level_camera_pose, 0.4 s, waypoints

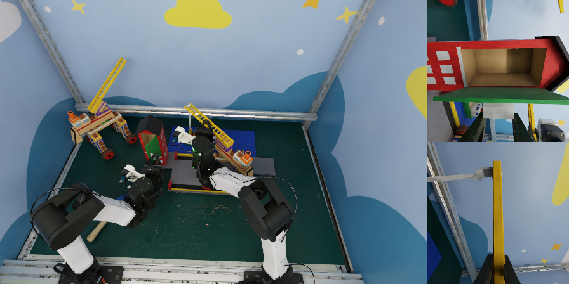R -6 651 611, 9 -3 100, 2 -100 -3, 10. L -197 742 506, 0 1 100, 1 -100 1, 30. Camera 901, 3 78 62, 100 -3 0
R499663403509497600502400497010 L451685377500501600501400501030

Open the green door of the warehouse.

R499663403509497600502400497006 L456685376491501600501400501029
